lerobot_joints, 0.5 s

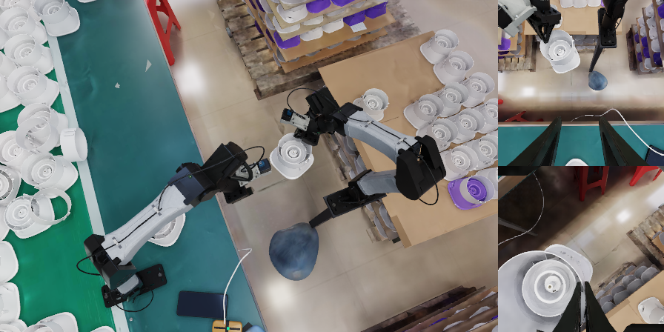R joints 14 75 45 -37 -17 -32, 263 -279 380, 28 38 -88, 78 -63 -3, 7. L joints -70 106 107 -61 10 20, 131 -42 522, 0 -53 -85, -100 3 -2, 53. Camera -83 36 1374, 29 -11 -95, -37 -93 0
{"right_j1.pos": 14.4, "right_j2.pos": 75.4, "right_j3.pos": 45.0, "right_j4.pos": -37.1, "right_j5.pos": -17.2, "right_j6.pos": -32.4, "right_grip.pos": 8, "left_j1.pos": -70.0, "left_j2.pos": 106.4, "left_j3.pos": 107.5, "left_j4.pos": -60.7, "left_j5.pos": 10.5, "left_j6.pos": 19.5, "left_grip.pos": 58}

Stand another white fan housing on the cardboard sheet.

{"right_j1.pos": 0.1, "right_j2.pos": 71.3, "right_j3.pos": 38.1, "right_j4.pos": -34.5, "right_j5.pos": -19.1, "right_j6.pos": -36.9, "right_grip.pos": 0, "left_j1.pos": -69.9, "left_j2.pos": 106.4, "left_j3.pos": 107.5, "left_j4.pos": -60.8, "left_j5.pos": 10.5, "left_j6.pos": 19.5, "left_grip.pos": 58}
